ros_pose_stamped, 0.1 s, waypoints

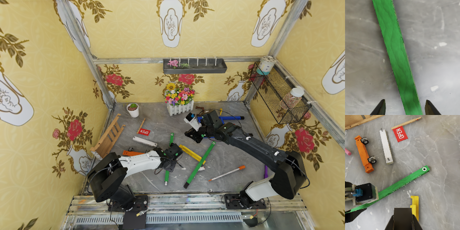R 297 -20 214, 34 66 -67, 80 -58 -16, 18. L 195 103 45, 30 -4 -95, -38 -92 -8, 45. Camera -140 64 889, 65 0 -76, -1 -100 -1
right_pose: {position: {x: 0.2972, y: -0.0199, z: 0.2139}, orientation: {x: -0.828, y: -0.387, z: -0.322, w: 0.247}}
right_gripper: {position: 0.0176}
left_pose: {position: {x: 0.1949, y: 0.1026, z: 0.0453}, orientation: {x: -0.968, y: 0.198, z: -0.153, w: 0.009}}
left_gripper: {position: 0.0453}

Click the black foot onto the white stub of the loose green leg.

right_pose: {position: {x: 0.3157, y: -0.0017, z: 0.2960}, orientation: {x: -0.769, y: -0.330, z: -0.416, w: 0.356}}
right_gripper: {position: 0.0002}
left_pose: {position: {x: 0.2132, y: 0.0969, z: 0.0588}, orientation: {x: -0.966, y: 0.051, z: -0.254, w: -0.015}}
left_gripper: {position: 0.0461}
